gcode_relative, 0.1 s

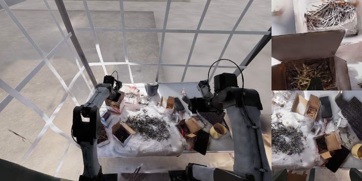R 270 -287 310, 44 2 -90, 3 -100 0, 92. L 498 170 107, 39 -17 -90, -46 -89 -3, 3. Camera -44 48 813, 66 -3 -75, -4 -100 0

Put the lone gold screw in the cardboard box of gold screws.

T2 G91 G1 X0.7 Y1.0 Z-5.0 A0.0 B-0.2 C0.8 S0.0
